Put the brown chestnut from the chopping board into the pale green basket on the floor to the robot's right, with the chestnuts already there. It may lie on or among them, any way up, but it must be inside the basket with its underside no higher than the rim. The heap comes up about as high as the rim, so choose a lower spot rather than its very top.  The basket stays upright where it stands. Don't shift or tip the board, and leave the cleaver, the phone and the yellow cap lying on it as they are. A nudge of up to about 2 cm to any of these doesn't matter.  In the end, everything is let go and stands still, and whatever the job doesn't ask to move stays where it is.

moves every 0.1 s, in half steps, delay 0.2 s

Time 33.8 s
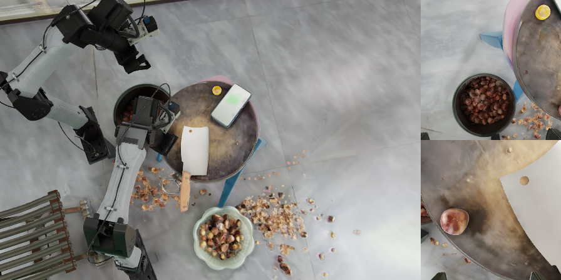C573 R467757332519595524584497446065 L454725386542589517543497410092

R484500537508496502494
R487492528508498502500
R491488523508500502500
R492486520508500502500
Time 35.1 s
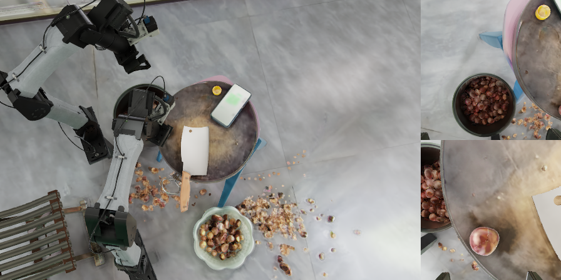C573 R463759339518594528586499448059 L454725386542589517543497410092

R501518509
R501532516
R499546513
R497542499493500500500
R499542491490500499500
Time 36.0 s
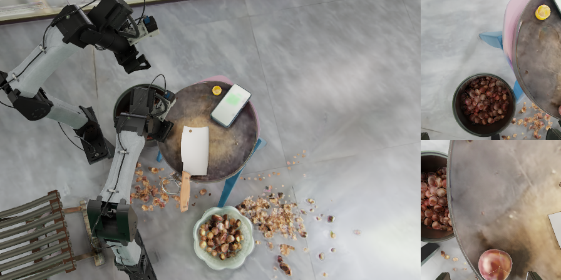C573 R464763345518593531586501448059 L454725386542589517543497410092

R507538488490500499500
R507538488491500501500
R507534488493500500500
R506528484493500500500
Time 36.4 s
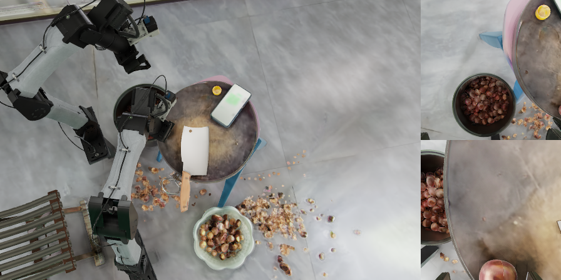C573 R464767346518593531586501448059 L454725386542589517543497410092

R506524484493500500500
R506522484491500501500
R506520484493500500500
R506520484493500500500
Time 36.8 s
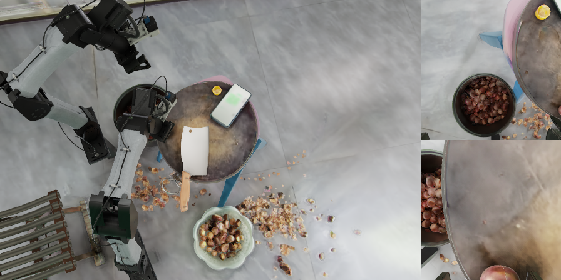C573 R464768346518593531586501448059 L454725386542589517543497410092

R504518485493500500500
R504508492
R502504496
R502504496
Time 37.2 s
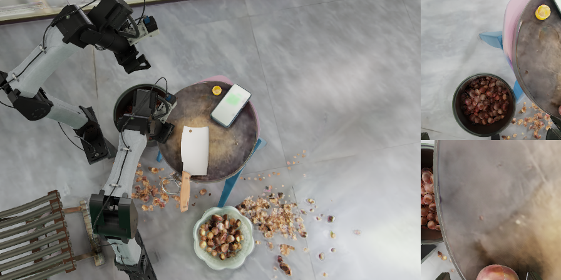C573 R463770345517594529586500448059 L454725386542589517543497410092

R502504496
R502502496
R502502496
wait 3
R502500499500500500460
R502500499500500500460
R502500499500500500461
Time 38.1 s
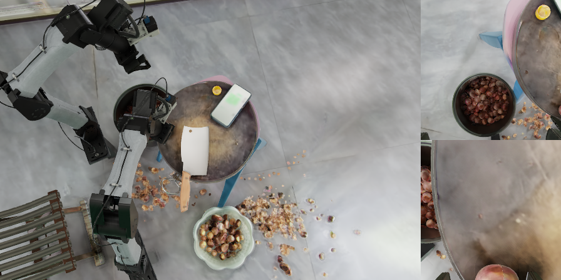C573 R463770344517594528586499449049 L454725386542589517543497410092

R500498500500500500471
R500498500500500500471
R501498502500500500471
R502480499
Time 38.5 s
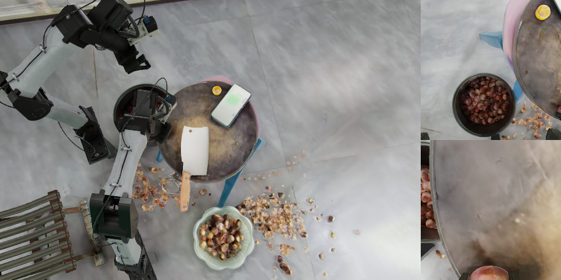C573 R464771344517594528586499449029 L454725386542589517543497410092

R505462497
R513436491
R523412492511500498490
R534406479513500498490
R541402468516498499490
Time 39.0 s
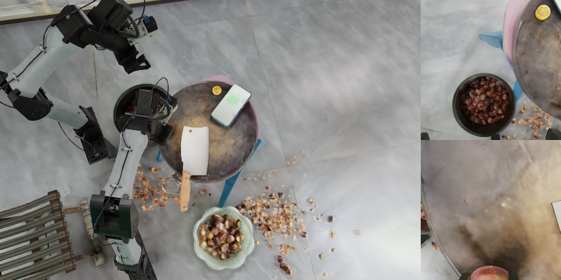C573 R465769340517596521586496449029 L454725386542589517543497410092

R539406469519498497490
R533416473519496497490
R517436479515494497490
R509454482509494499490
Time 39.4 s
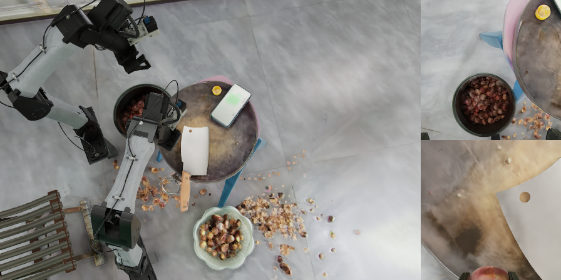C573 R472760334518596522585497447029 L454725386542589517543497410092

R501466490509494499490
R498470497509496499490
R494470499510498501490
R496470501510498501490
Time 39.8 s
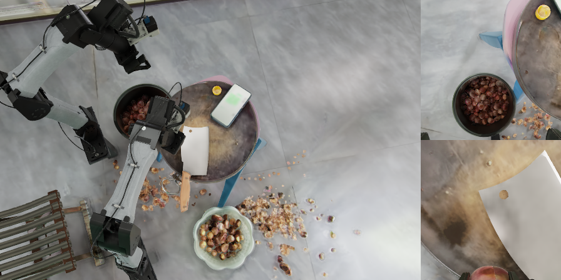C573 R475757331518596523585497448029 L454725386542589517543497410092

R496470501510498501490
R496470501511498498490
R496472501509500499490
R497482502506500498490
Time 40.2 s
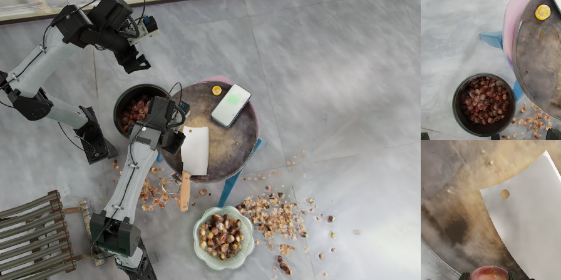C573 R475756331517595525586498449029 L454725386542589517543497410092

R498494504
R498500504
R498500504
hold
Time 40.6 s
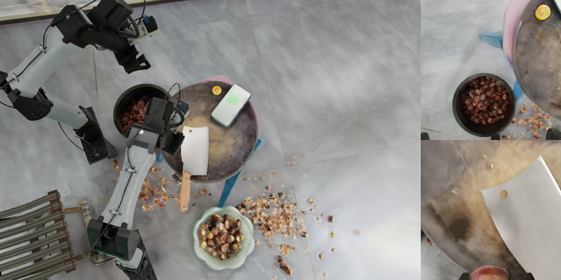C573 R475753330518595527586499449029 L454725386542589517543497410092

hold
R507498496500504500490
R514498486501506502490
R531494463501514502490
R548490439499522503490
R568486414499532503490
R577488399498538504490
R580498386496542505490
R580502386496542505490
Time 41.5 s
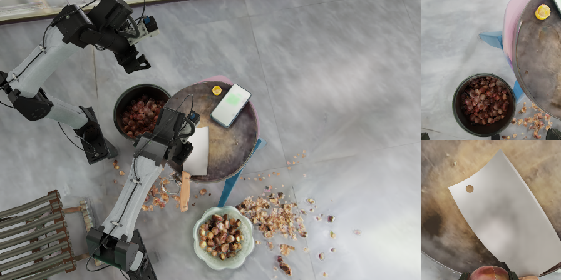C573 R483751321520594526579500439029 L454725386542589517543497410092

R579512385496540505490
R578518386496540505490
R577526389496538505490
R576532394496536505490
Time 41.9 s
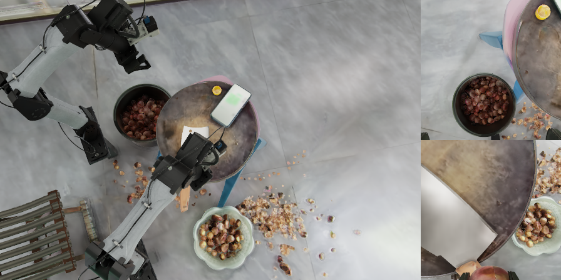C573 R499750302525595520561500421029 L454725386542589517543497410092

R575544397496534505490
R572554399496534505490
R565568404497534507490
R562580406497536507490
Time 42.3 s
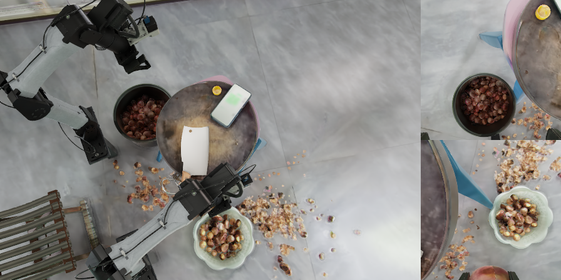C573 R513755284528595513541500409029 L454725386542589517543497410092

R555600413497536509490
R549616419496536512490
R539632428496536515490
R532638433496540515490
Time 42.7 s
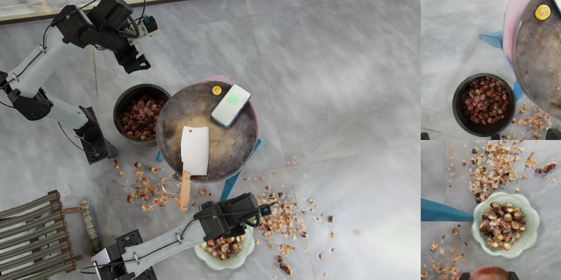C573 R526765269532594508520501402029 L454725386542589517543497410092

R523644441496542515490
R517650446496546515490
R508654451494548516490
R502656453494548516490
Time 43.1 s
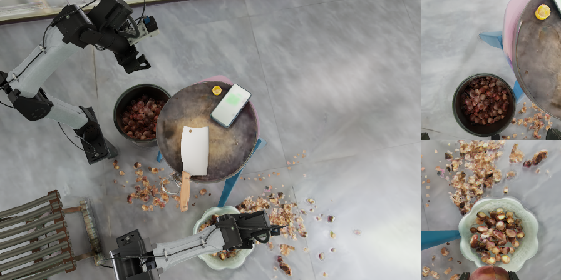C573 R534785260531595503502503400029 L454725386542589517543497410092

R497656459494538513490
R492656462493528512490
R483658468493518512490
R478658471493512512490
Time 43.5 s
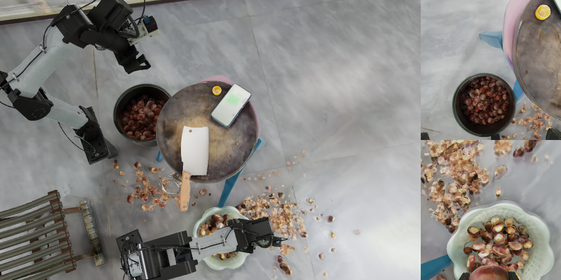C573 R539808256529596498483503402029 L454725386542589517543497410092

R473652474492510513490
R470642477492508513490
R471624478493506512490
R477608479494506509490
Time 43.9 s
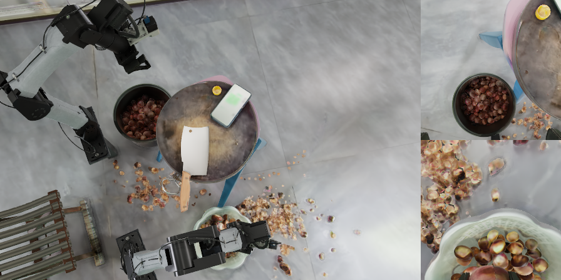C573 R540831255528596497478503402029 L454725386542589517543497410092

R483588482494506506490
R492574484493506504490
R496552486495506503490
R496540486495504503490
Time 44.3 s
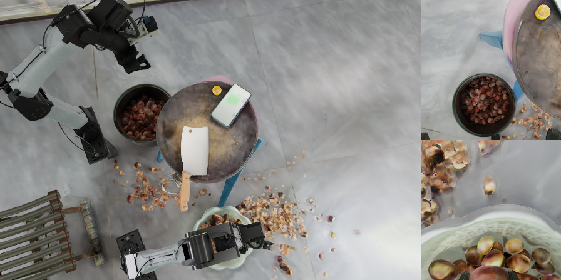C573 R537846254525597496478502402029 L454725386542589517543497410092

R496528486495504503490
R496524486495504503490
R494520484495504503490
R493520486495504503490
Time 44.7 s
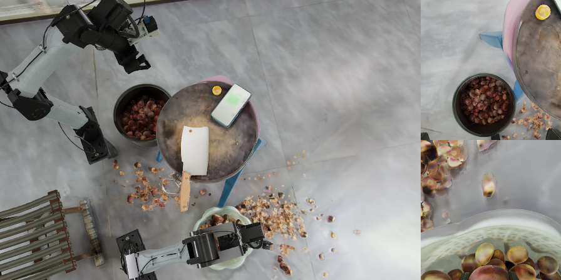C573 R537850254525597496478501403029 L454725386542589517543497410092

R492520484495504503490
R492520484495504503490
R493516486495504503490
R497508492
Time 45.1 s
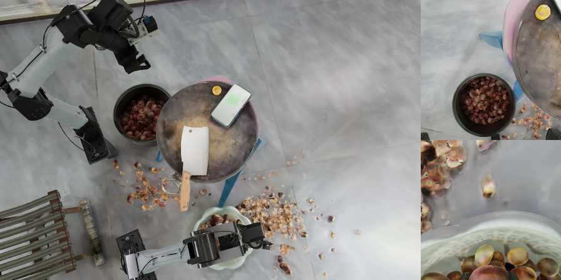C573 R537851254524597495477501403029 L454725386542589517543497410092

R501502497
hold
hold
hold
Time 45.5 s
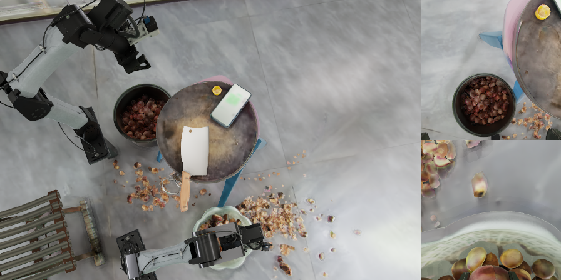C573 R537852252524597493476499403029 L454725386542589517543497410092

hold
R498508501
R498514501
R498512501
R501512502
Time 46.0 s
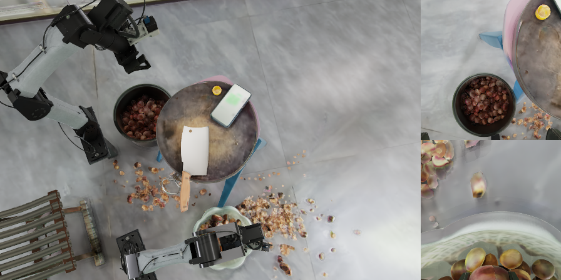C573 R536853252523597493476499403029 L454725386542589517543497410092

R504512502
R504510502
R501512502
R498516501
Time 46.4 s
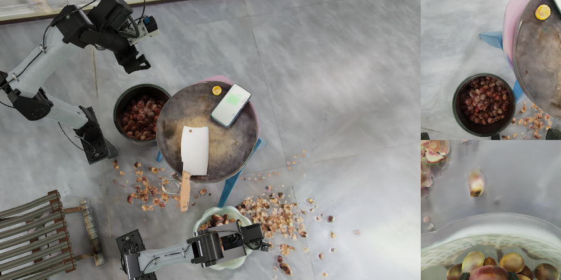C573 R536855252523597493476498403029 L454725386542589517543497410092

R498514501
R499512503
R499514503
R497514502
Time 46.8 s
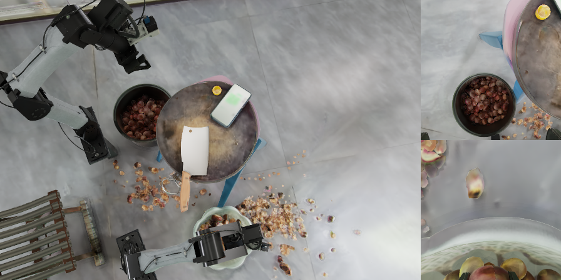C573 R536857252523597492476498403029 L454725386542589517543497410092

R500500500
R500500500500500500490
hold
hold
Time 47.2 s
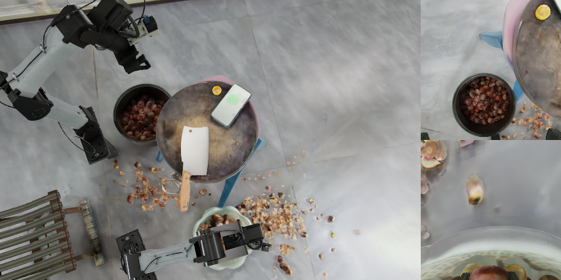C573 R537857252525597492475498403029 L454725386542589517543497410092

R497500502501500502515
R497500502501500502515
R497500502500500500513
hold
hold
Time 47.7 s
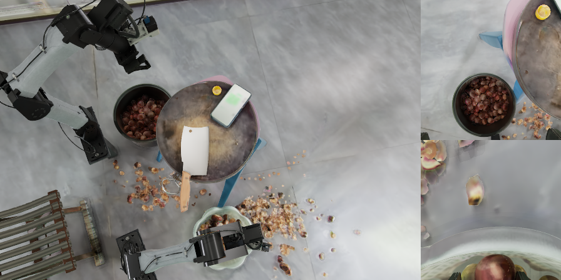C573 R538857252525597492475498403043 L454725386542589517543497410092

hold
R494476502
R492452503
R488406503
R498368508
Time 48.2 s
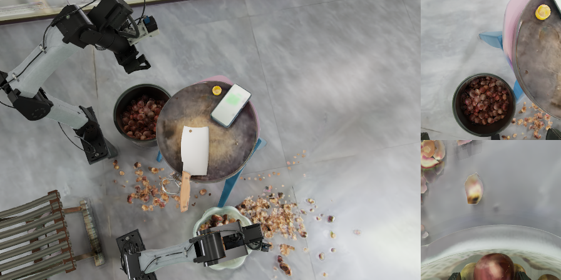C573 R536857251524597491475498403043 L454725386542589517543497410092

R511366509503500491500
R516384513504498488500
R508430512503498493500
R499464510
